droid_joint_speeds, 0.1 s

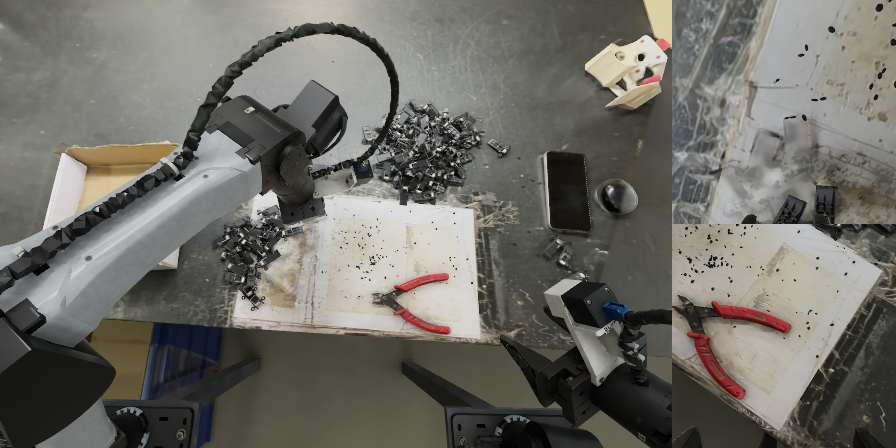R joints -8 36 44 -65 -23 -31, 171 -266 169, 54 33 -78, 51 -86 0, 69. L joints -36 127 110 -64 1 38, 374 32 72, 11 -10 -99, -96 -27 -8, 26. Camera 178 -22 571, 30 1 -95, 2 -100 0

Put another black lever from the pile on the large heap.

[0.00, 0.00, 0.00, 0.00, 0.00, 0.00, 0.25, 0.04, -0.02, -0.04, -0.16, -0.04, 0.05, 0.71]
